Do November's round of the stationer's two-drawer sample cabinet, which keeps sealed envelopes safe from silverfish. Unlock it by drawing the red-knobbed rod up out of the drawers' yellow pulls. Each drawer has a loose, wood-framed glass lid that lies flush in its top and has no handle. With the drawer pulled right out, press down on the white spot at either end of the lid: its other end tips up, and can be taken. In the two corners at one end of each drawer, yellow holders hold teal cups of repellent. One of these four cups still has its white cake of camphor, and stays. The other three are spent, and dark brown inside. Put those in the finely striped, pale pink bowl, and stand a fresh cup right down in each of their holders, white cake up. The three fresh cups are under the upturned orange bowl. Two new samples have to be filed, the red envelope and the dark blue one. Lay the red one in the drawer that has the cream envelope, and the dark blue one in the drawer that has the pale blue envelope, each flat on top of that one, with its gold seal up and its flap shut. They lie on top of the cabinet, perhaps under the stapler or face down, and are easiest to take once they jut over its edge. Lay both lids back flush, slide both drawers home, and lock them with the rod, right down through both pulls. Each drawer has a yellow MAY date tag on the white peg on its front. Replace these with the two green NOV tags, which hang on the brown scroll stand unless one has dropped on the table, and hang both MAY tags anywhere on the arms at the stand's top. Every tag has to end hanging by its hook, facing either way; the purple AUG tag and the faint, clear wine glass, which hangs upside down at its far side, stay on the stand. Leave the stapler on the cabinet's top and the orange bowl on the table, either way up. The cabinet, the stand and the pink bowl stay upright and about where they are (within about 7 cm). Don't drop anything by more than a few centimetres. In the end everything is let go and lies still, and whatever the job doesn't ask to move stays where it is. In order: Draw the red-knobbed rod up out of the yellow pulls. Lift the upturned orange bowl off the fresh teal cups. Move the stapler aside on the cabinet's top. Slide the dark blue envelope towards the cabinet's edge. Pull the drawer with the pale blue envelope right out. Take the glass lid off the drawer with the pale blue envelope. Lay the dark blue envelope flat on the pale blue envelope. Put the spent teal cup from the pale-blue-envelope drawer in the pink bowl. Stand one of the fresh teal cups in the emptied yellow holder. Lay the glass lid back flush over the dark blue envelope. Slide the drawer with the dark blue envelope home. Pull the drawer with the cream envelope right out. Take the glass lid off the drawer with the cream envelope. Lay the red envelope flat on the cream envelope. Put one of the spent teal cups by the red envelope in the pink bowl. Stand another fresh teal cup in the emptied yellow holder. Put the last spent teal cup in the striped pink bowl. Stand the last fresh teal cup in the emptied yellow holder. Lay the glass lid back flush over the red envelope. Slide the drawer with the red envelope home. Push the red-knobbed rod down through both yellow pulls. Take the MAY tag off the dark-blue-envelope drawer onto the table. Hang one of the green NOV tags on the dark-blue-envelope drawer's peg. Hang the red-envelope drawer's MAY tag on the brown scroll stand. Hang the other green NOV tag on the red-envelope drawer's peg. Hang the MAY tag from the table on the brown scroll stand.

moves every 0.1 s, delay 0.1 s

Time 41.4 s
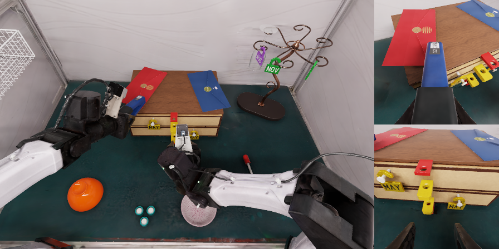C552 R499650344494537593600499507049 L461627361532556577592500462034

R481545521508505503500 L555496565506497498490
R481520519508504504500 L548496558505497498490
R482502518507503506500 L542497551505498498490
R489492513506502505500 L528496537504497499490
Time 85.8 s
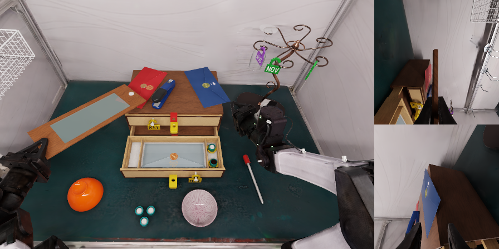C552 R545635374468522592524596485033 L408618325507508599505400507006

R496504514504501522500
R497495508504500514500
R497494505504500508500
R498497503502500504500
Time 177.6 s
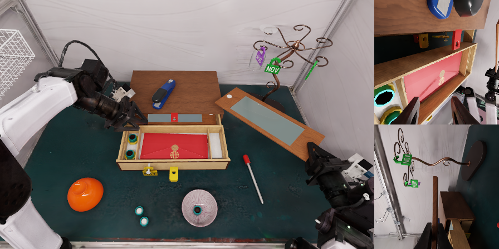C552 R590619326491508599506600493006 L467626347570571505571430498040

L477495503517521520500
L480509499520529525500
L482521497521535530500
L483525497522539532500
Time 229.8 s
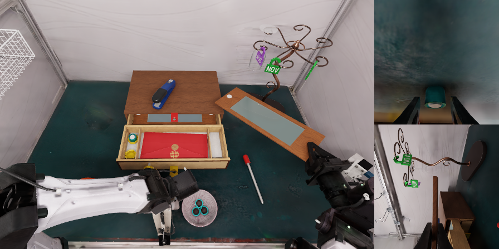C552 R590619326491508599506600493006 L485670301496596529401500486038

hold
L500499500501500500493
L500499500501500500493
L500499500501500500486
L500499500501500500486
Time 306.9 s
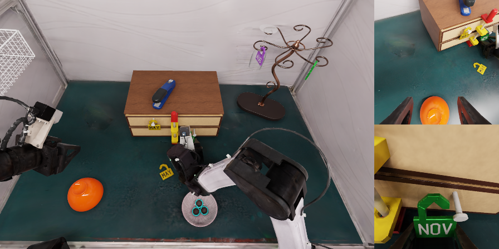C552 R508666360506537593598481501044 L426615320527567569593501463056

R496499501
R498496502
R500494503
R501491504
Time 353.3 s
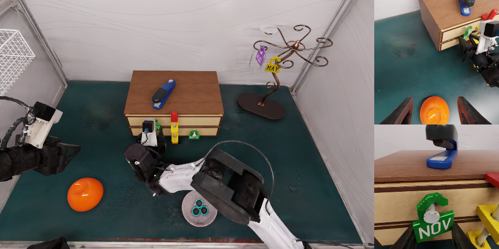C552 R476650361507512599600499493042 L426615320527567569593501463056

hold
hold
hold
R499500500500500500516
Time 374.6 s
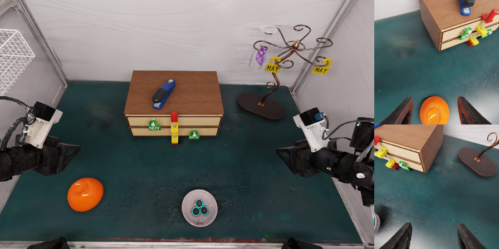C552 R572616321471567568592500539057 L426615320527567569593501463056

hold
hold
hold
hold
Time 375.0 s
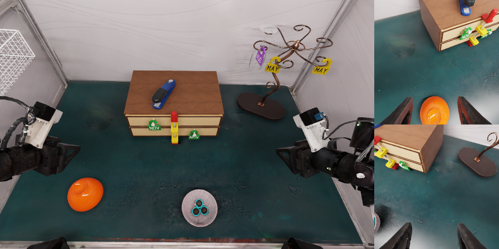C552 R572616321471567568592500539057 L426615320527567569593501463056

done
